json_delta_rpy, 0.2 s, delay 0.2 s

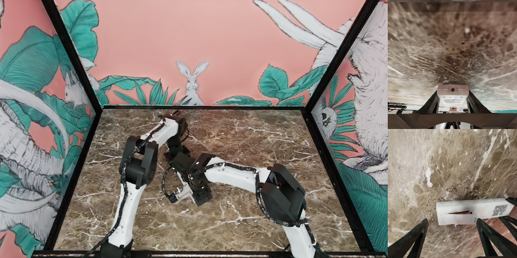R 246 54 44, 11 7 -99, 85 51 13, 86. L 364 120 17, -33 -17 -93, 51 -86 -3, 48. Camera -109 61 881, 63 0 -78, 1 -100 0

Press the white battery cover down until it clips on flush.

{"right": {"position": {"x": 0.3, "y": 0.3, "z": 0.7}, "rotation": {"roll": 0.1, "pitch": -0.2, "yaw": 0.1}}, "left": {"grip": 0.33}}
